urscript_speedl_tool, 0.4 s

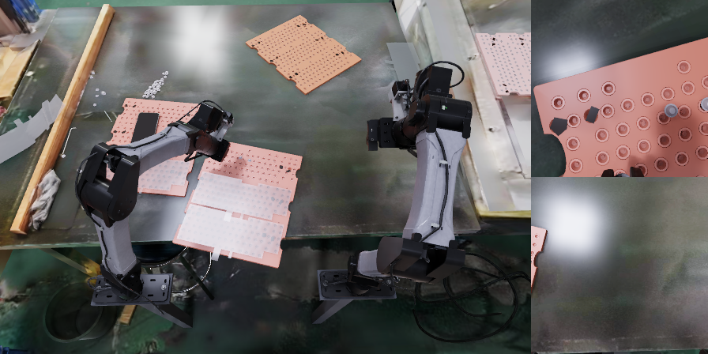R 302 626 475, 0 88 47, 100 0 1, 92. L -136 859 604, 23 87 43, 88 0 -48, 11. Camera 932, 1 86 51, 100 -1 0

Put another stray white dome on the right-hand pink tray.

speedl(in_tool([0.000, 0.000, 0.000, 0.00, 0.00, 0.00]), a=5) # right
rq_move(0) # right
speedl(in_tool([-0.008, 0.004, 0.052, 0.01, 0.00, 0.00]), a=5) # left
rq_move(235) # left
